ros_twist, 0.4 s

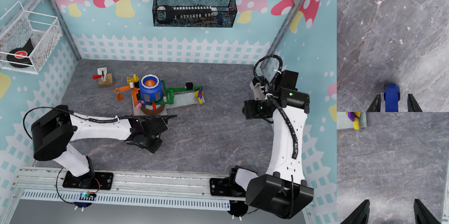R 238 -336 230, 48 7 -87, 14 -99 0, 54. L 165 43 36, 24 -19 -95, -58 -81 1, 32. Camera -198 -32 845, 56 2 -83, 5 -100 1

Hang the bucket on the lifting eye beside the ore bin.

right_twist: {linear: {x: 0.000, y: 0.000, z: 0.000}, angular: {x: 0.00, y: 0.00, z: 0.00}}
right_gripper: {position: 0.055}
left_twist: {linear: {x: 0.001, y: -0.002, z: -0.001}, angular: {x: -0.01, y: 0.00, z: 0.00}}
left_gripper: {position: 0.000}
